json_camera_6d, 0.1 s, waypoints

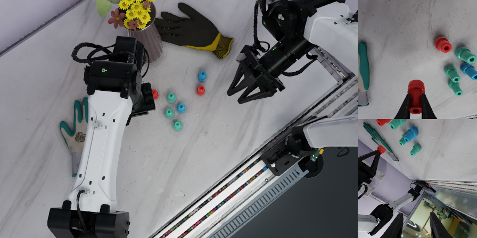R 139 -57 625, -65 61 45, 75 44 49, 38. L -109 -28 688, -1 17 99, 98 -21 4, 17. Camera 773, 0 -18 -98
{"right": {"position": [0.139, -0.057, 0.625], "rotation": [-0.103, -0.655, 0.748, 0.753, 0.441, 0.489], "gripper": 0.038}, "left": {"position": [-0.109, -0.028, 0.688], "rotation": [-0.212, -0.963, 0.166, 0.977, -0.208, 0.043], "gripper": 0.017}}

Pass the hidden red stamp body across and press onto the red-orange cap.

{"right": {"position": [0.138, -0.058, 0.625], "rotation": [-0.097, -0.655, 0.749, 0.755, 0.442, 0.485], "gripper": 0.039}, "left": {"position": [-0.055, -0.020, 0.675], "rotation": [-0.418, -0.900, 0.125, 0.908, -0.417, 0.035], "gripper": 0.003}}
